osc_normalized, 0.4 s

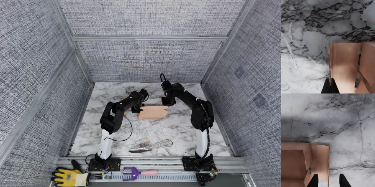R 408 -141 81, 12 1 -99, 9 -100 0, 30. L 372 92 36, 12 1 -99, 4 -100 -1, 2. Camera -124 72 881, 64 0 -77, 0 -100 0

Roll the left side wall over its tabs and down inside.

[-0.083, -0.023, -0.213, -0.005, 0.059, -0.030, 0.34, 0.000, 0.000, 0.000, 0.000, 0.000, 0.000, 1.00]
